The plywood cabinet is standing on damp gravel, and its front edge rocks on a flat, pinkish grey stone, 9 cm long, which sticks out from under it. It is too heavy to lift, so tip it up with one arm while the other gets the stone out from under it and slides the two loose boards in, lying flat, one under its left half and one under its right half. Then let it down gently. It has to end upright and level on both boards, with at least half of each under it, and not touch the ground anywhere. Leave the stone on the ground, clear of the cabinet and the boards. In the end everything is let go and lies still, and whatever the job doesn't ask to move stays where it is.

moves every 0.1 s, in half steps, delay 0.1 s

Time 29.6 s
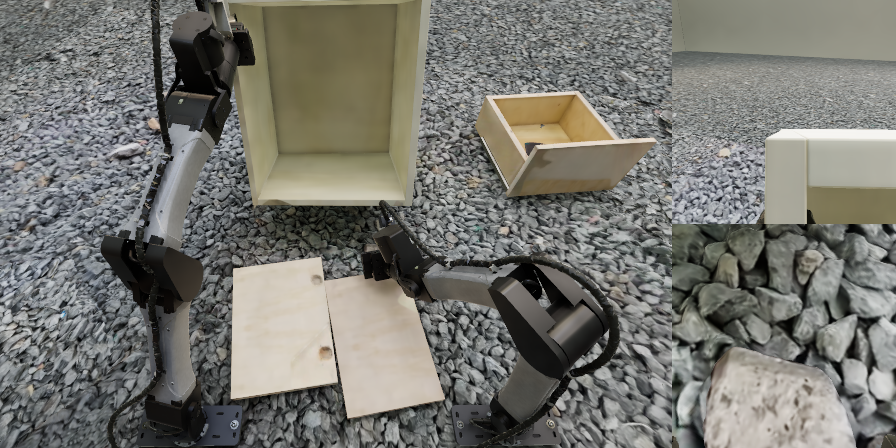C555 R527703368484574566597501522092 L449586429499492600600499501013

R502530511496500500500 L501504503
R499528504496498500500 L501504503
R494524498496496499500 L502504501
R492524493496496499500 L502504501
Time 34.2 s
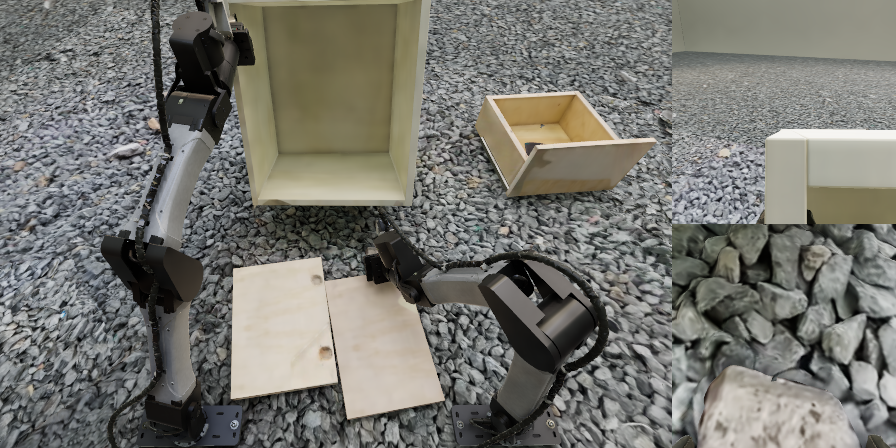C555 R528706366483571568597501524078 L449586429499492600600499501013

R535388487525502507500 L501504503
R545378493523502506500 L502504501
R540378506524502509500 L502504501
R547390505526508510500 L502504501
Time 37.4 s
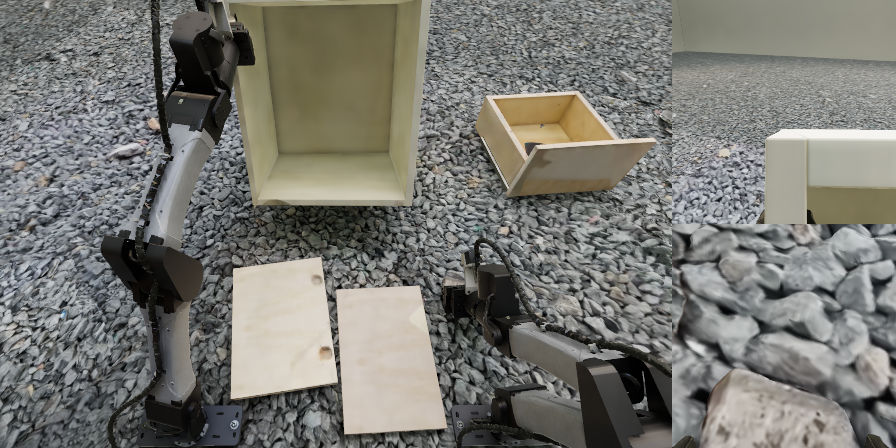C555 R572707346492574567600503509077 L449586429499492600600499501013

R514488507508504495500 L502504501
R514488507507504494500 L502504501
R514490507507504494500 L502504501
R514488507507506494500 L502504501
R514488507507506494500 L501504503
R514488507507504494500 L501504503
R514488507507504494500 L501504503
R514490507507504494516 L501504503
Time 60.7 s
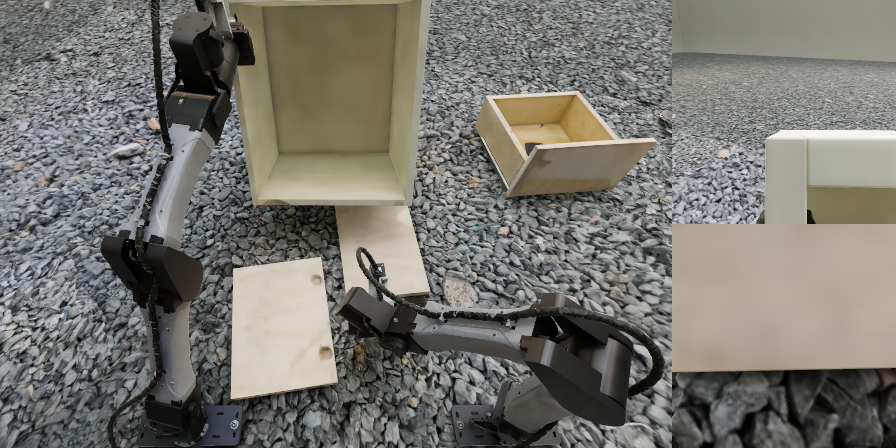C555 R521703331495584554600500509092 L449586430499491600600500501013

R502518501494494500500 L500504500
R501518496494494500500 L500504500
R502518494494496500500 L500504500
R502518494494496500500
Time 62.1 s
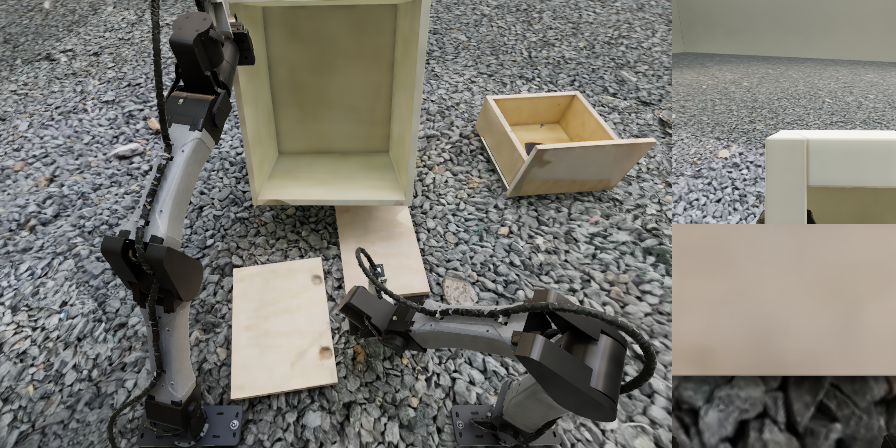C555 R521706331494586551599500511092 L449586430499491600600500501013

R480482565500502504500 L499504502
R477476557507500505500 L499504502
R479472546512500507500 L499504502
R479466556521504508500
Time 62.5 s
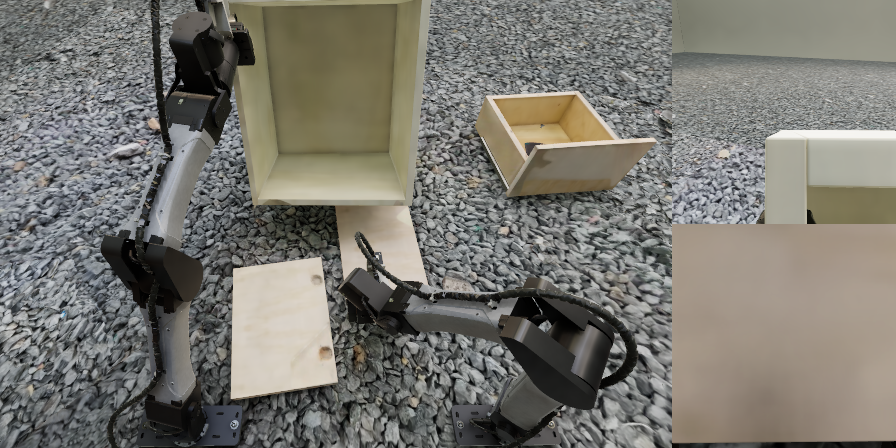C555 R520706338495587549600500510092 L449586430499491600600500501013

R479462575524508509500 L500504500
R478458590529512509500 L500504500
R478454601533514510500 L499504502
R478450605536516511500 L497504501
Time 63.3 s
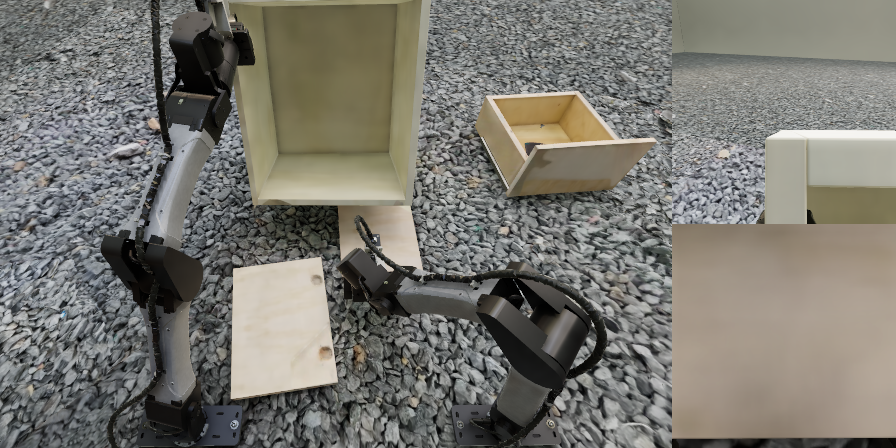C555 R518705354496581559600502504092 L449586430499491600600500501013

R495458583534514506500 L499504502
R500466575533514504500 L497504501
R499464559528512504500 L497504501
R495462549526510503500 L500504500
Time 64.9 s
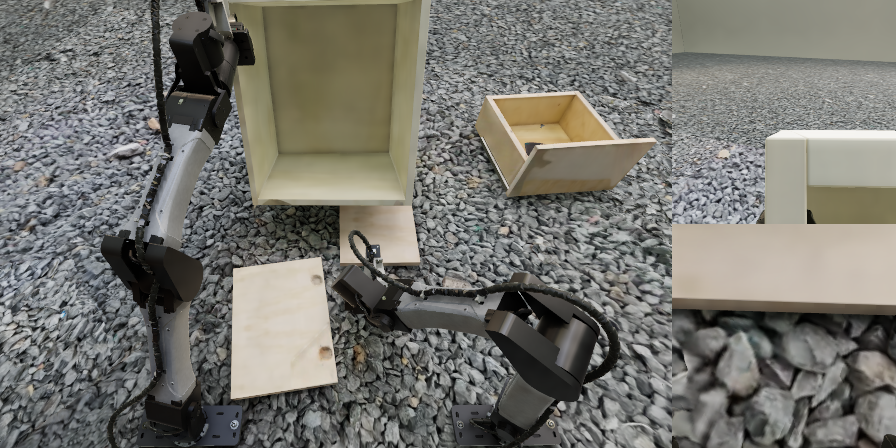C555 R519701344499579562600498504092 L449586430499491600600500501013

R484426490513502511500
R492448499511504506500
R497466503508506503500
R499470504508504503500
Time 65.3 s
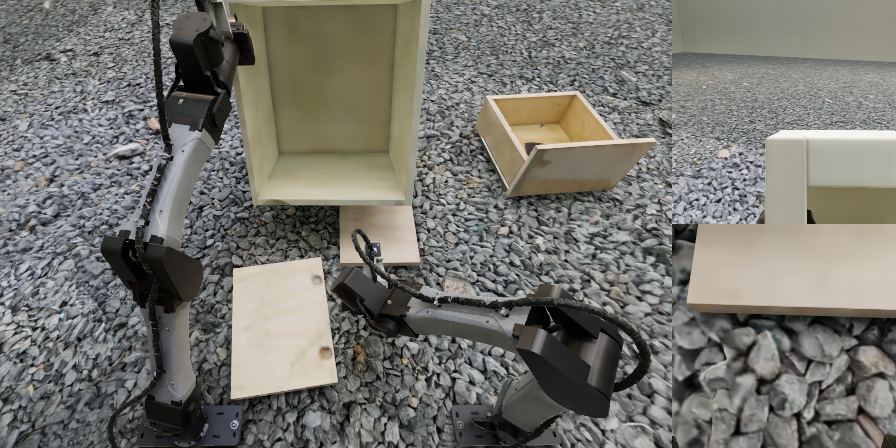C555 R518696342497577564600500505092 L449586430499491600600500501013

R496470505508504503500
R493470506507504505500
R493470506507504505500
R496476505507502505500
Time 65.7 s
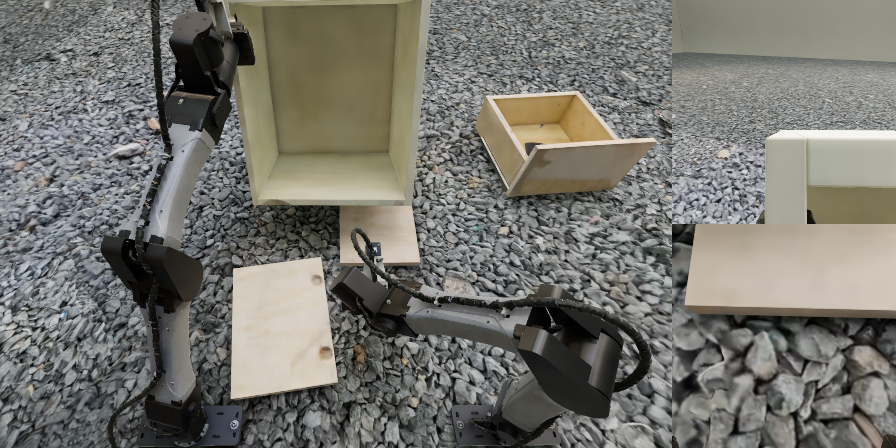C555 R517693342497576565600501503092 L449586430499491600600500501013

R499488502
hold
hold
R500506500
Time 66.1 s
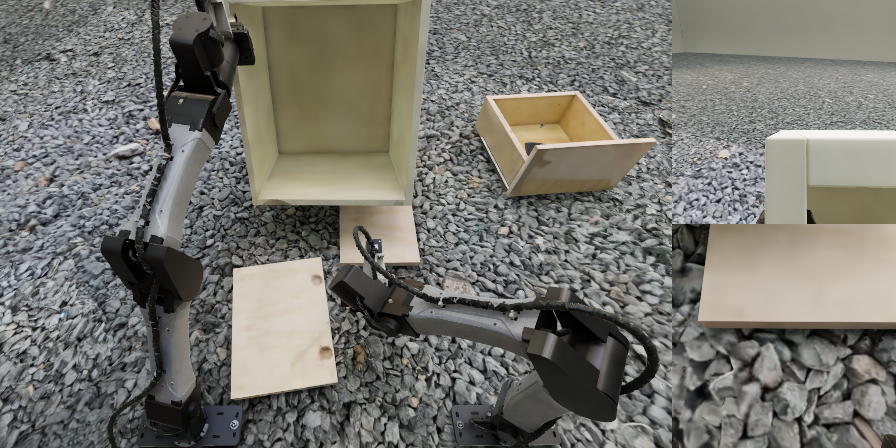C555 R517691343496575567600502503092 L449586430499491600600500501013

R500506500
R500506500
R500506500
R500504500
R501504498
R501506498
R501506498
R486506475496498500500
R472506454491496501500
R459508432487494501500
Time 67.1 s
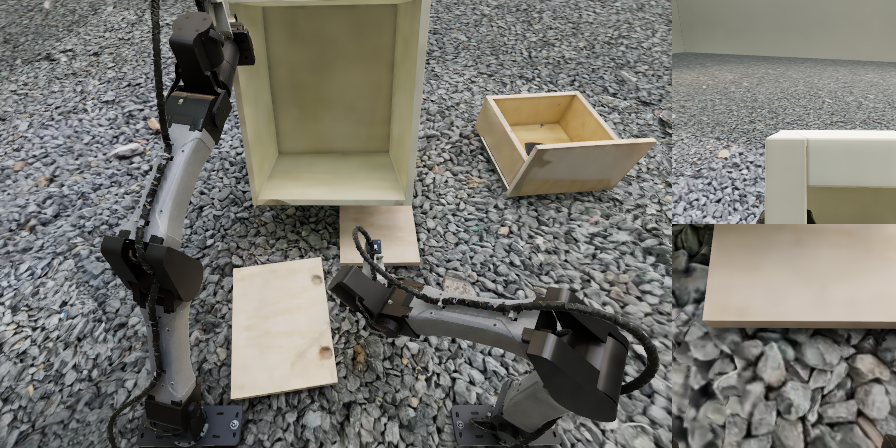C555 R515692340494575566600503505092 L449586430499491600600500501013

R456506424485496501500
R455504426485498501500
R457506425485500501500
R460508423484500498500
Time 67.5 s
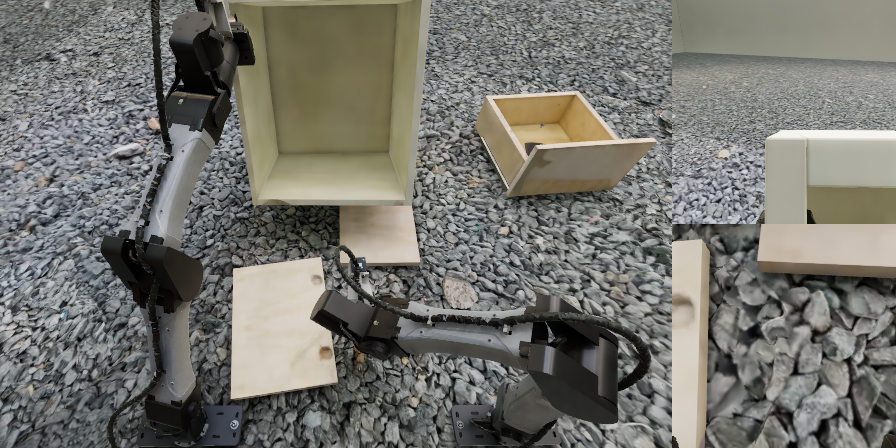C555 R506691328490578562599505510092 L449586430499491600600500501013

R461508422484500498500
R476508444486502497500
R476508444486504497500
R474510437485504494500
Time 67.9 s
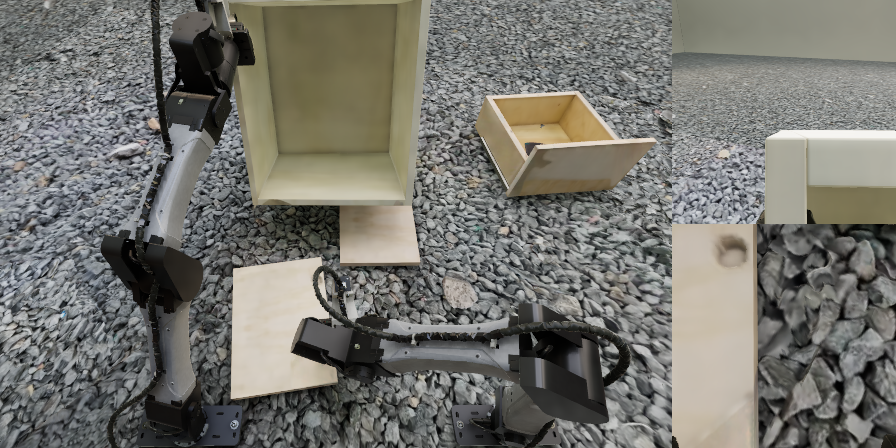C555 R499692317489580558599506511092 L449586430499491600600500501013

R463508427484500496500
R460510417483498494500
R464510419483500494500
R465510421484502492500
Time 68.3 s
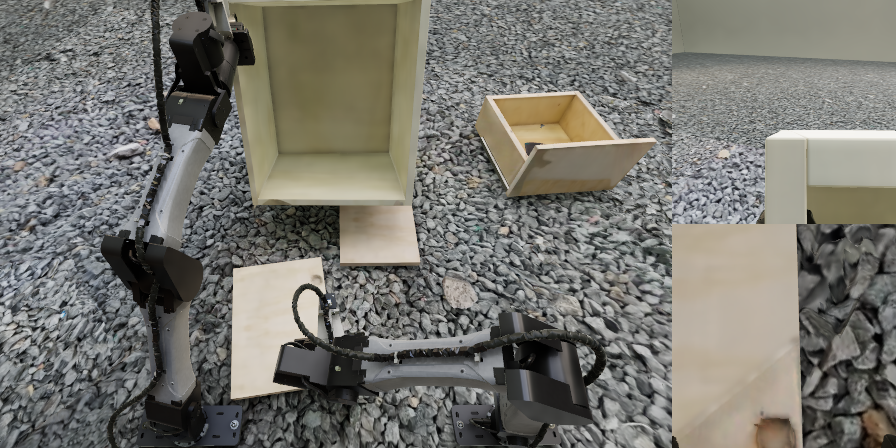C555 R490692305486583554599507514092 L449586430499491600600500501013

R468510420484502490500
R470510421487502489500
R470512419487504489500
R487512444490504488500
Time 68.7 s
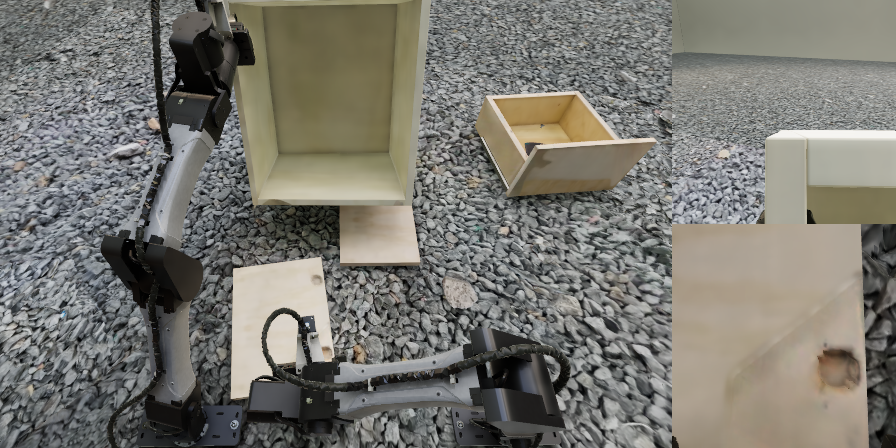C555 R481692293485585550598508516092 L449586430499491600600500501013

R488512445490504488500
R487510442490504486500
R475508429490502486500
R472512419491500484500
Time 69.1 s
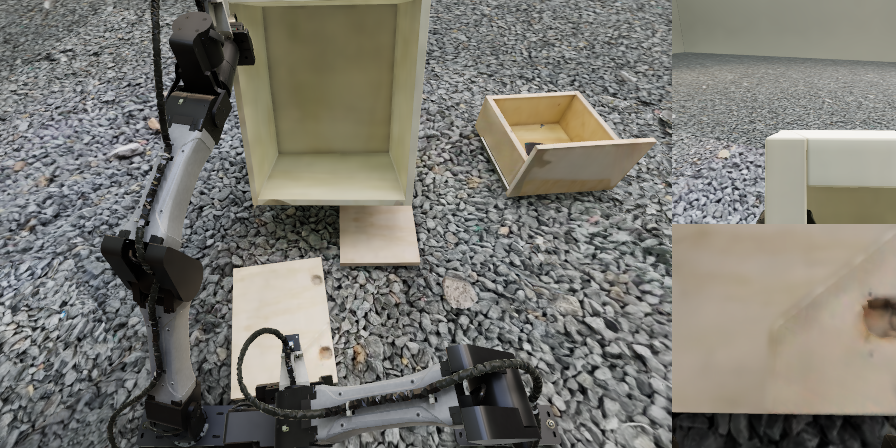C555 R476692285486587548598508516092 L449586430499491600600500501013

R481514425492502482500 L502504501
R492536459494504487500
R503554486495506490500
R509558503497504490500
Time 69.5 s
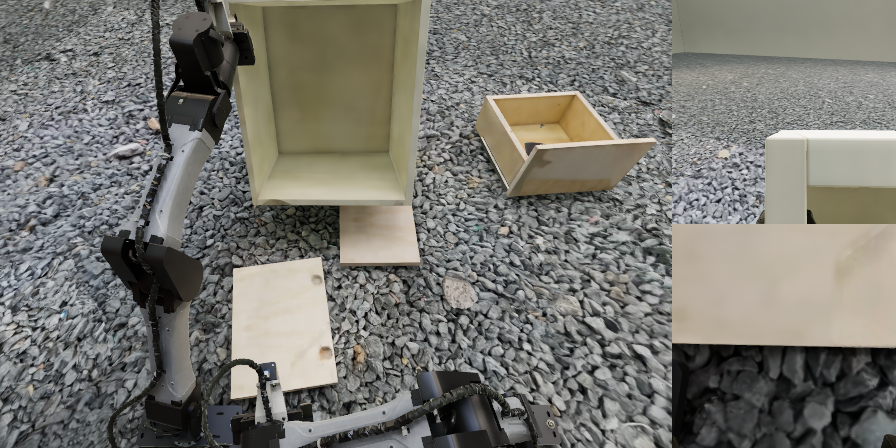C555 R470694276486588546598507517092 L449586430499491600600500501013

R508560512496504492500 L497504501
R508556518497504490500
R511550521497504490500
R510540519497502490500
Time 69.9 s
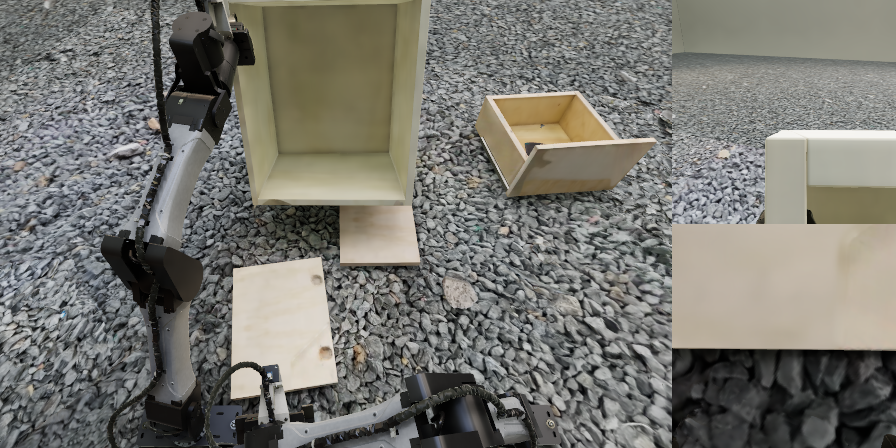C555 R470701278487588546599507515092 L449586430499491600600500501013

R513536516498500489500
R513530516498498489500
R517530517497498486500
R518532520497500486500
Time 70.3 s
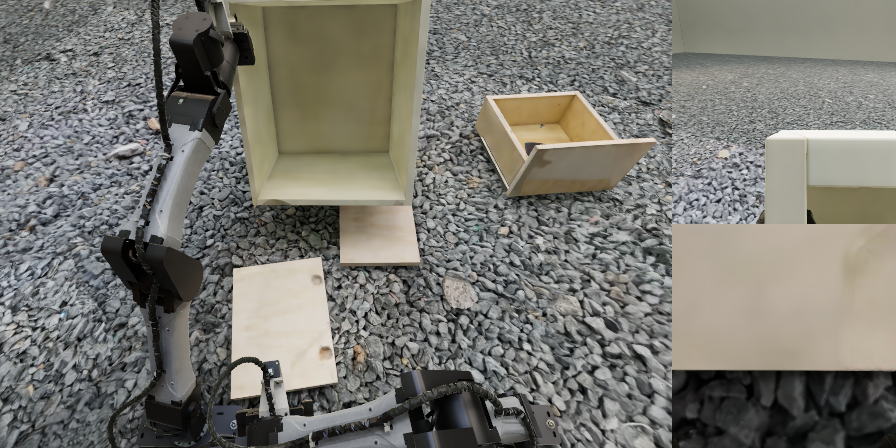C555 R470702280487588546599507515092 L449586430499491600600500501013

R518530520497500486500
R519530513497500486500
R519528507497498486500
R518526502497498486500
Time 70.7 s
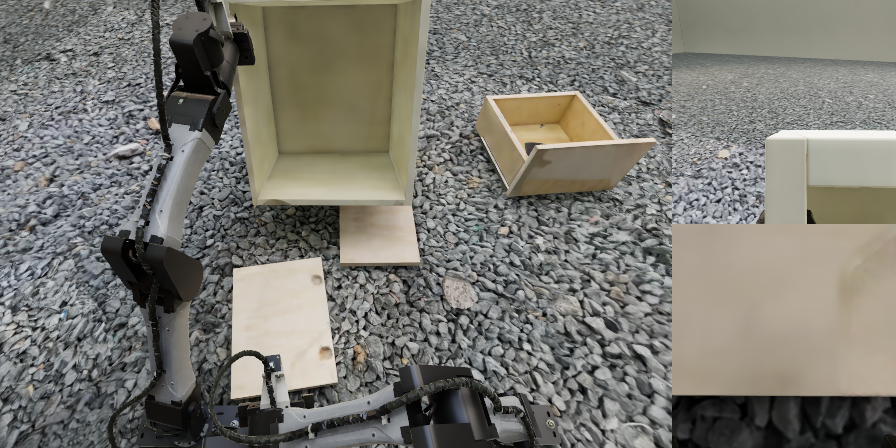C555 R470703282488588546599506515092 L449586430499491600600500501013

R518524502499498487500
R518524502499500487500
R518524502499500487500
R518520502498500489500
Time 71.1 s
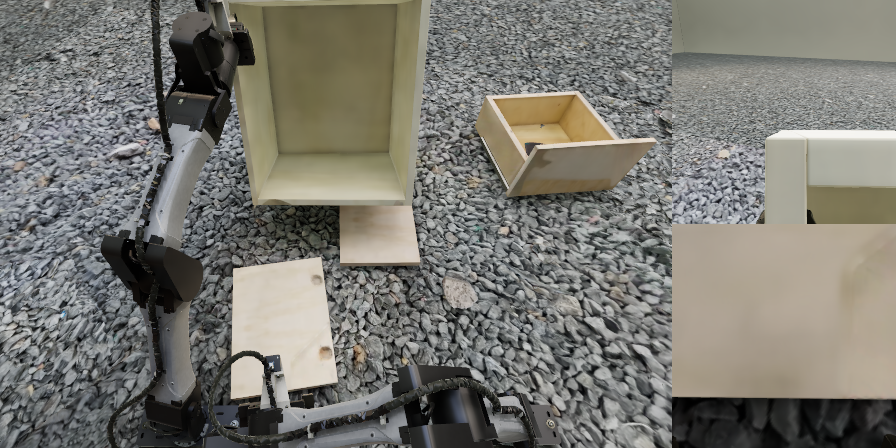C555 R470705282489588546599504515092 L449586430499491600600500501013

R514510503497500490500
R510502502
R506498500
hold
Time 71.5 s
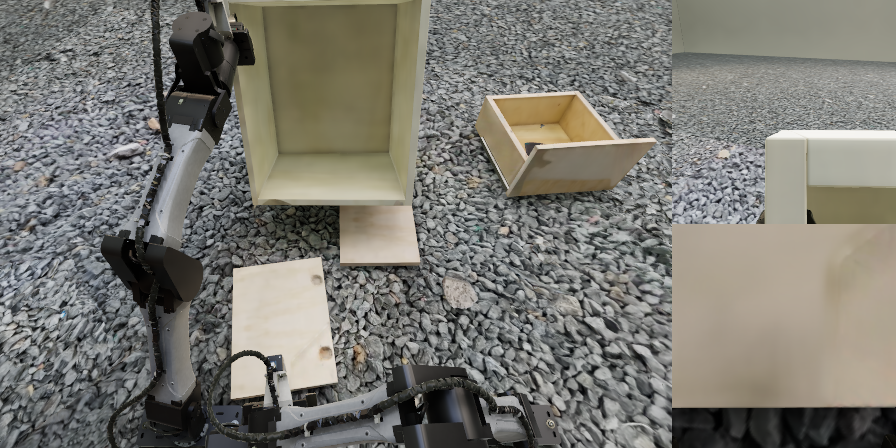C555 R472706282493589545599500515092 L449586430499491600600500501013

hold
R496498499
R496498499
R496498499
R496498500
R496498500
R496498499
R496498499
R489496513500500504500
R482496525502500505500
R480494537504502506500
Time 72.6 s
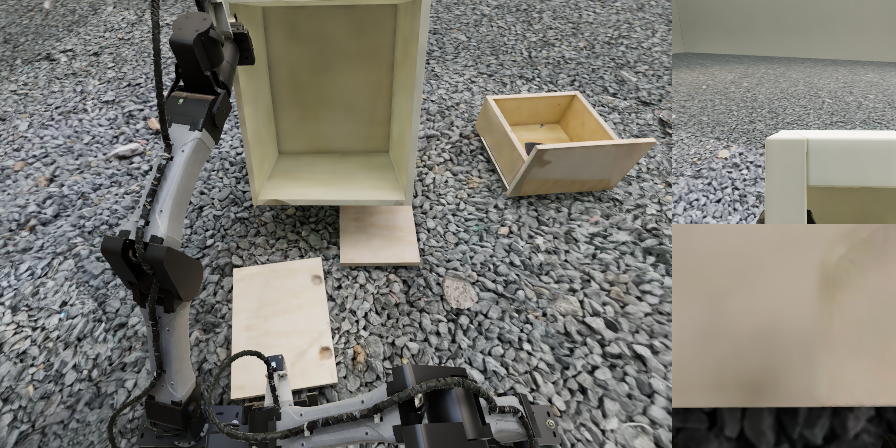C555 R472706283493589545599500515092 L449586430499491600600500501013

R482492542508502507500
R485490548511502506500
R485486552515502506500
R484482571517504506500
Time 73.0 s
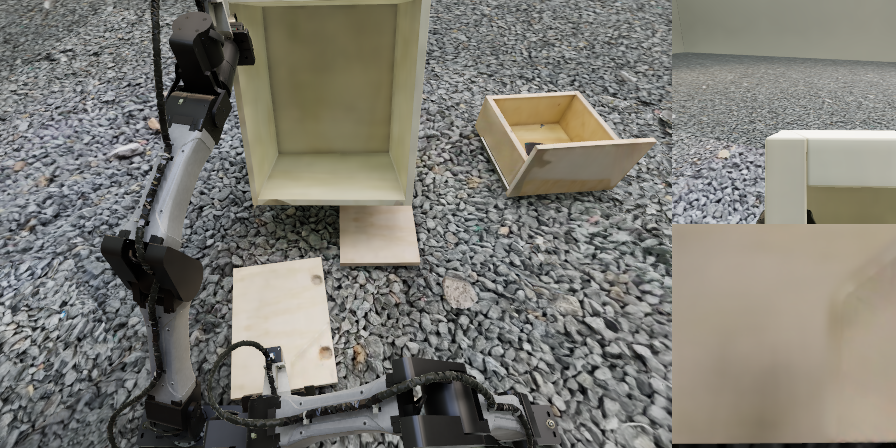C555 R471706286493589545599501515092 L449586430499491600600500501013

R480480589521506506500
R479478609523508506500
R482478619527510508500
R485476622527512508500
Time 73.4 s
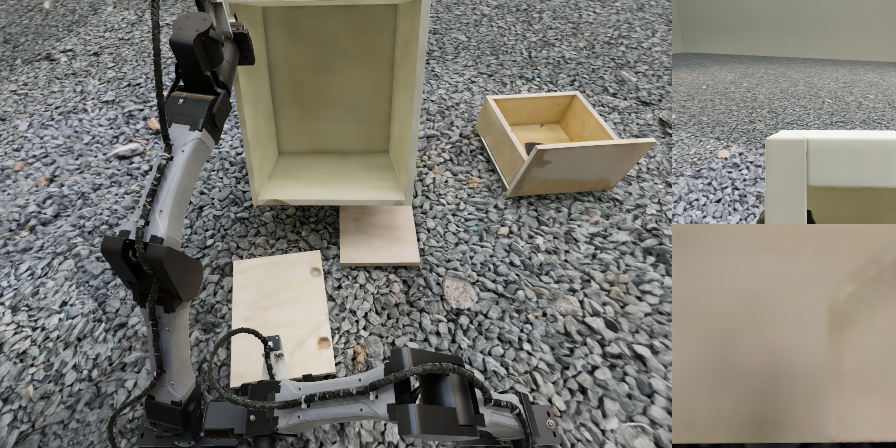C555 R469705295493589546599501513092 L449586430499491600600500501013

R487476623530514507500
R488476619528514504500
R489478617528514504500
R493480612526512503500
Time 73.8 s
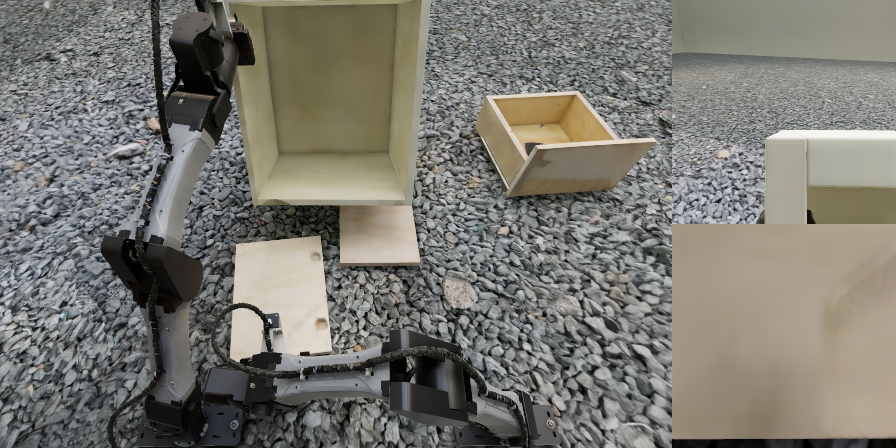C555 R467705305493587549599502510092 L449586430499491600600500501013

R497482612526512503500
R497484612524514505500
R495482611524514505500
R497484612524516505500
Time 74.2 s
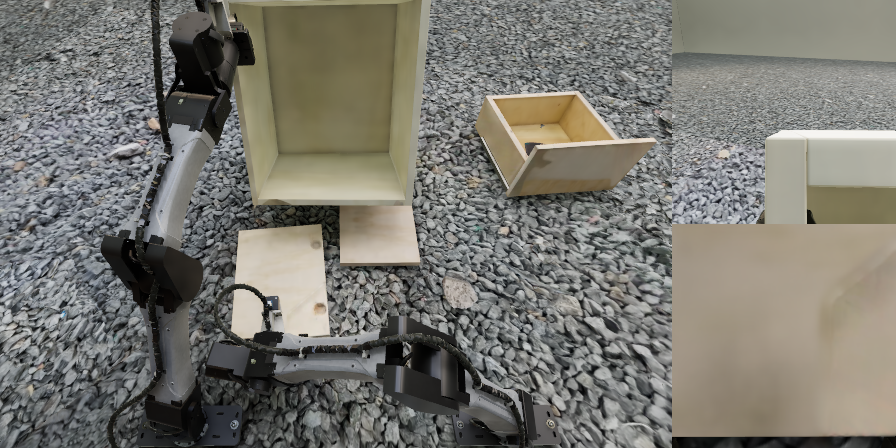C555 R466704315494586551600502508092 L449586430499491600600500501013

R500486611525516503500
R502488610525516503500
R504492610525514501500
R505496608523512500500
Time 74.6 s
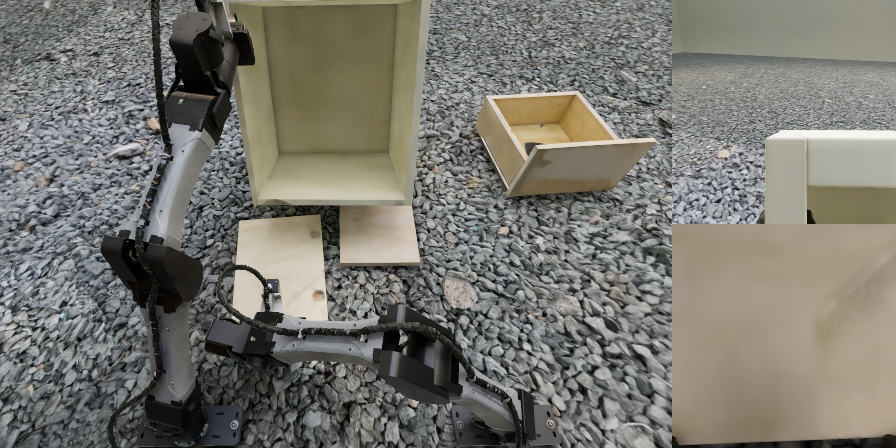C555 R465702323495584554600504504092 L449586430499491600600500501013

R506502611523512500500
R500500500500500500500
R500500500500500500500
R504502484
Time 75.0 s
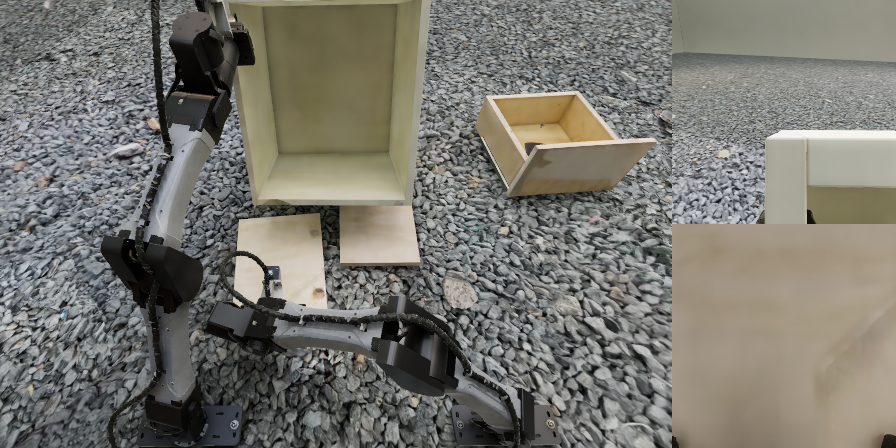C555 R465702329496583556600503503092 L449586430499491600600500501013

R499500485
R500500489
R500500489
R501486481
R500472470
R499464451
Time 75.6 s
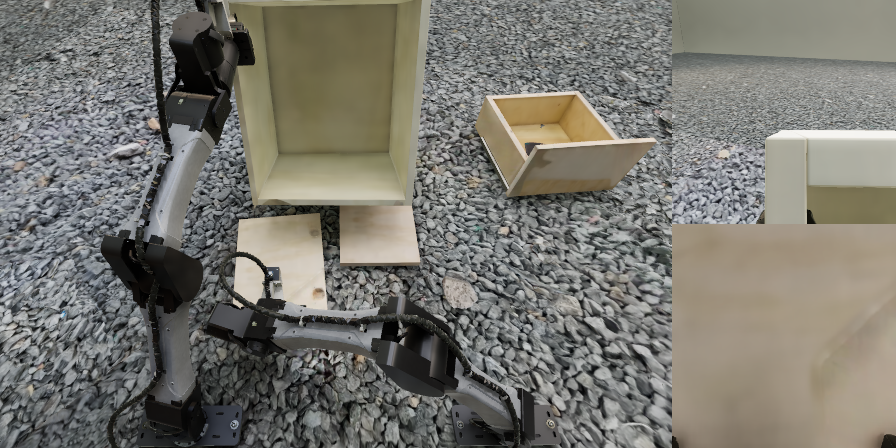C555 R465702328496583556600502503092 L449586430499491600600500501013

R496456441
R495450445500502506500
R495450466501504509500
R498448478502504511500
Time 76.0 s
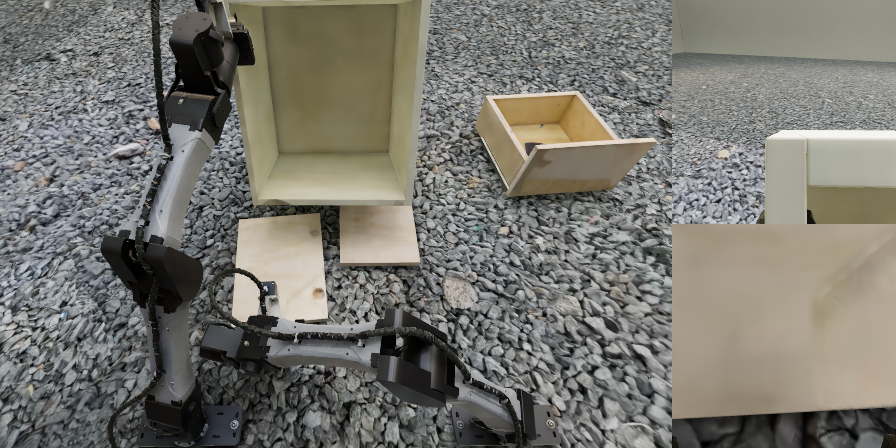C555 R465701318498584554600499505092 L449586430499491600600500501013

R500448483503504510500
R498446482504504512500
R495448479505504510500
R494448481504504512500
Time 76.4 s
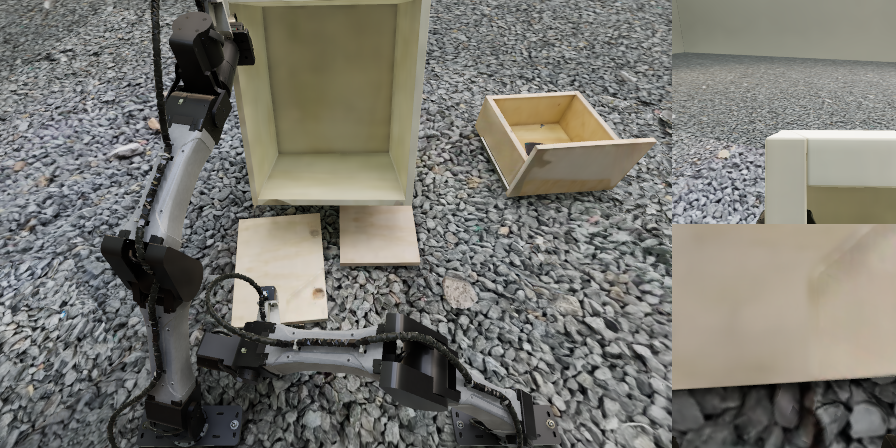C555 R466700315498584554600499504092 L449586430499491600600500501013

R495448485504504512500
R496450488505504510500
R496448488505502510500
R495448492505502510500
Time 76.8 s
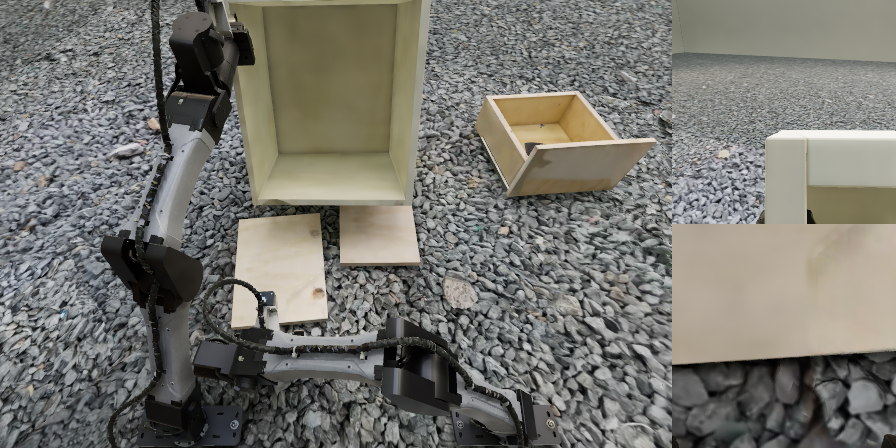C555 R466698313499584554600499504092 L449586430499491600600500501013

R495452496505502510500
R495452502504502512500
R494454504506502513500
R494456504506502513500
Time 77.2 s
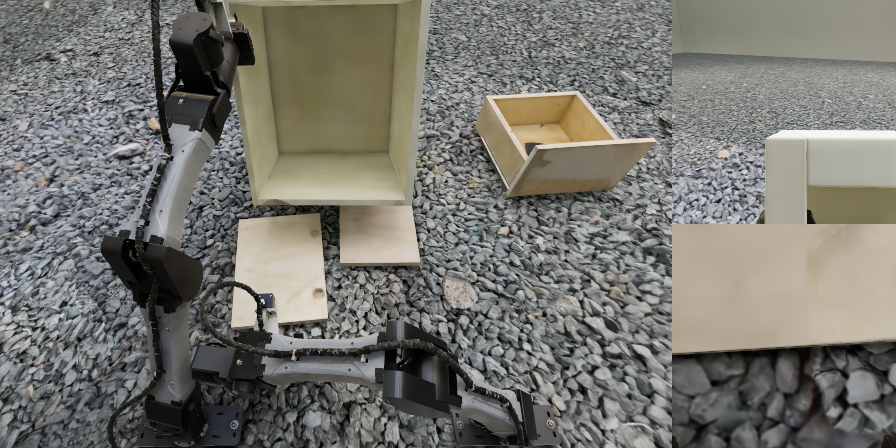C555 R466697312498584554600499504092 L449586430499491600600500501013

R495462502505502510500
R497478503504502506500
R499496502
R499504502
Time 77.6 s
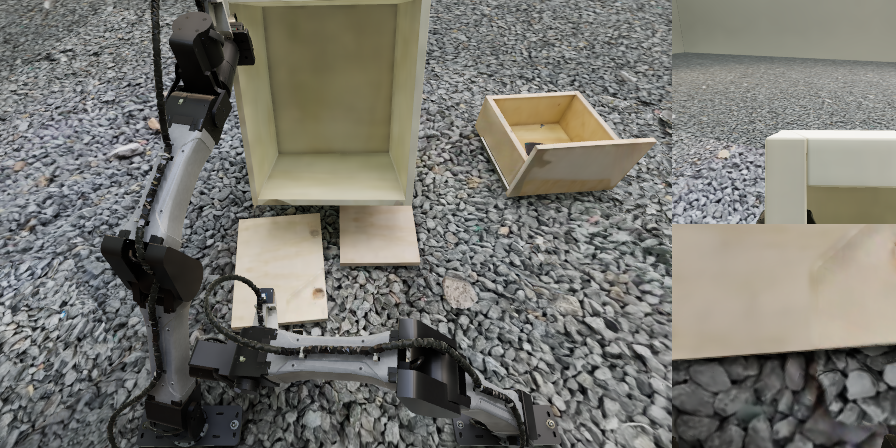C555 R465692312495583555600505503092 L449586430499491600600500501013

R499506502
R499506502
R500506500
R500506500
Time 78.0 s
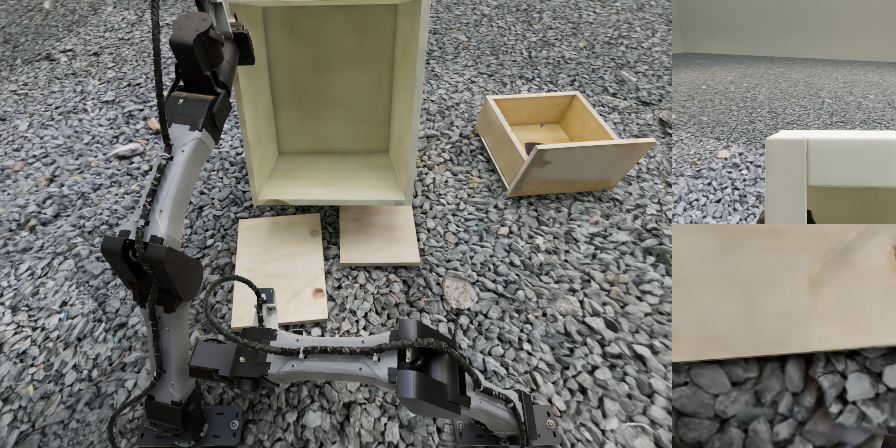C555 R465691312495583556600505503092 L449586430499491600600500501013

R500506500
R500506500
R500506500
R500506500
R510512497493496495500
R521516495486492493500
R532522493480488491500
R541522487474484490500
R520526499478488501500
R496526505486492510500
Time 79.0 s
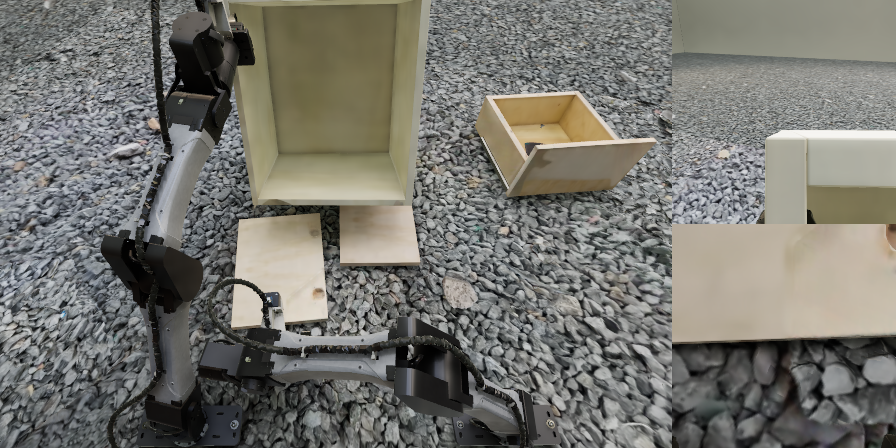C555 R471697311499587549600496508092 L449586430499491600600500501013

R483528506491494512500
R486532508493494508500
R491532512492496505500
R499536515491498501500
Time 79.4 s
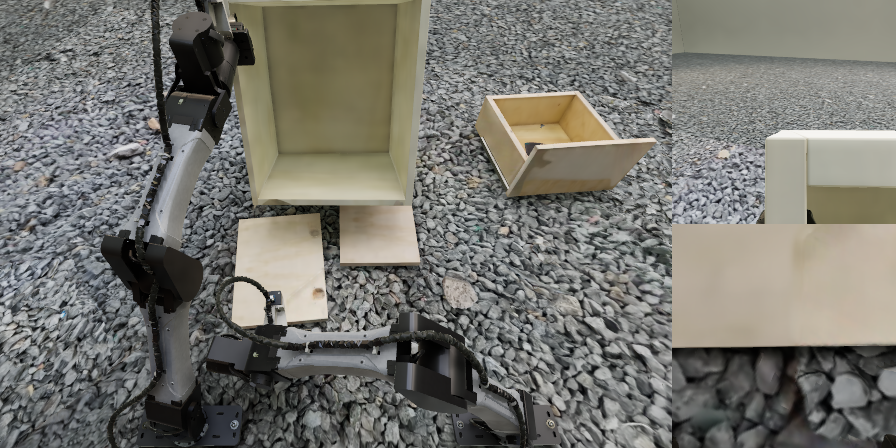C555 R469700313494587549600501509092 L449586430499491600600500501013

R502536511492498499500
R505538510492498497500
R508540507491496495500
R511542510492496493500
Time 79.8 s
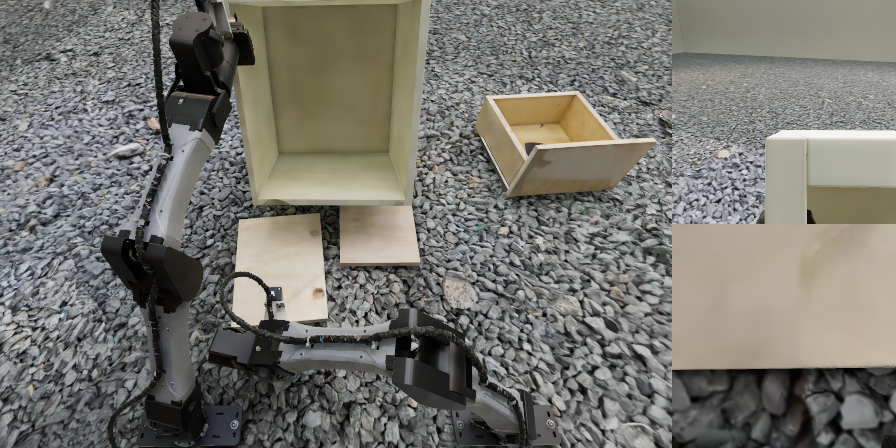C555 R468702315493587549600503509092 L449586430499491600600500501013

R512540513492498493500
R512540513492498493500
R510536508491498495500
R508532503491496495500
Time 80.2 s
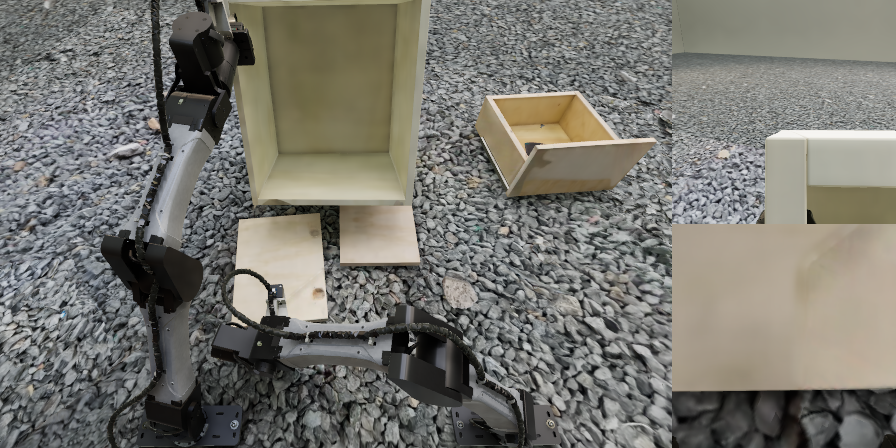C555 R469703318495587549600501509092 L449586430499491600600500501013

R507528498491496495500
R508528496491496495500
R508528496493498495500
R508528496492498497500
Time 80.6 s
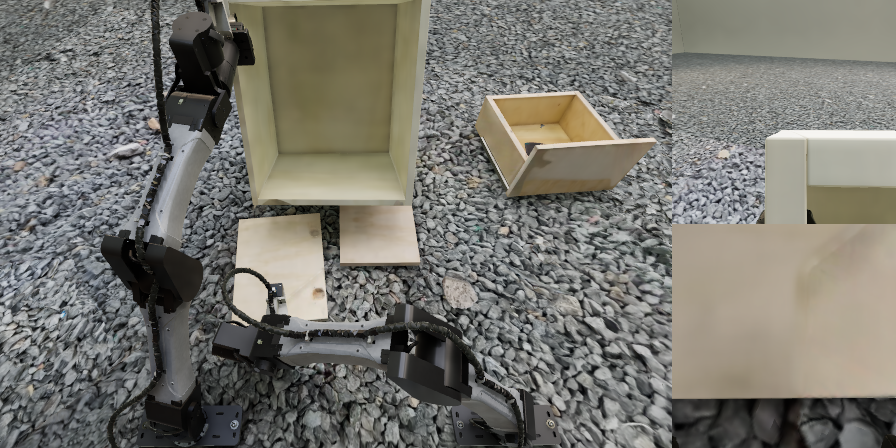C555 R469704318494588548600501510092 L449586430499491600600500501013

R508524496493498495500
R507516498494500498500
R501506498
R501504498
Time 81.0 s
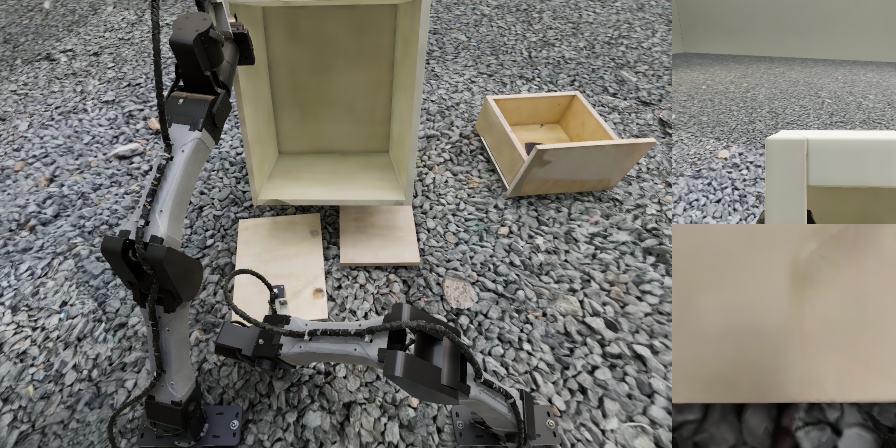C555 R469706318495589546600500510092 L449586430499491600600500501013

R503504499
R503504499
R503504499
R503504499
R503504499
R503504499
R503504499
R503504499
R503504499
R498500512
R492498527500500500500
R494496540504502501500
R495492549508504501500
R496490552511504500500
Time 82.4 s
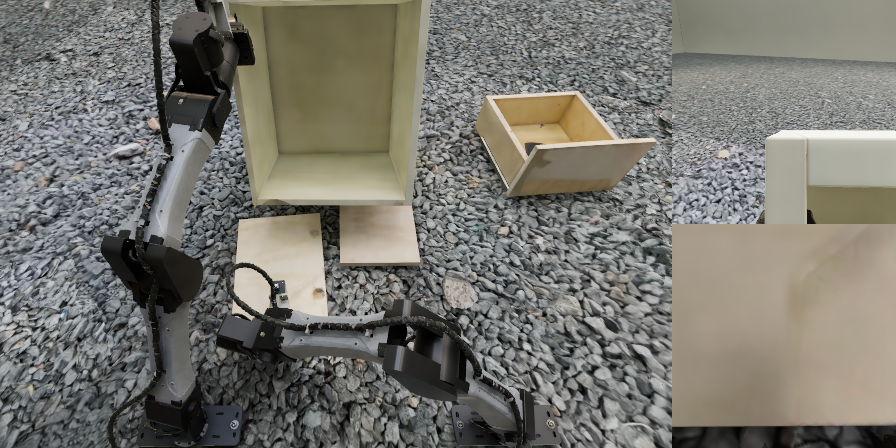C555 R470706322495589545600501509092 L449586430499491600600500501013

R494488551513504499500
R494484568517508500500
R493482587522510499500
R493478611527514501500
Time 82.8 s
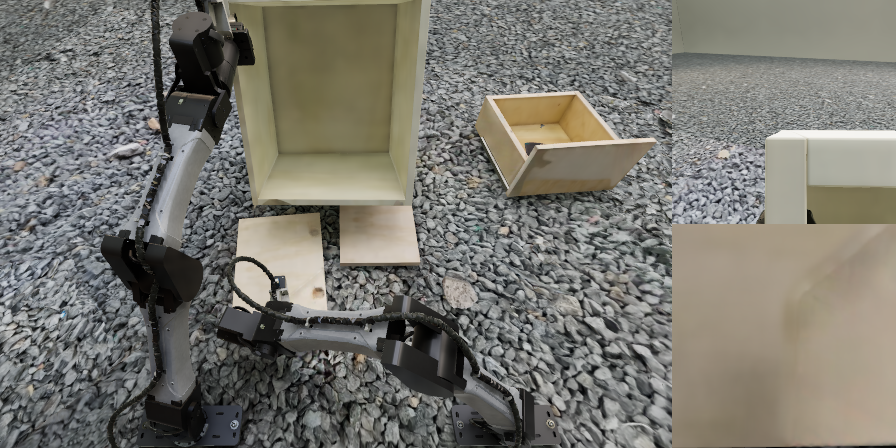C555 R469706323496590543600500509092 L449586430499491600600500501013

R495474628533518502500
R497470635535520502500
R500466639539522504500
R502466633539522504500
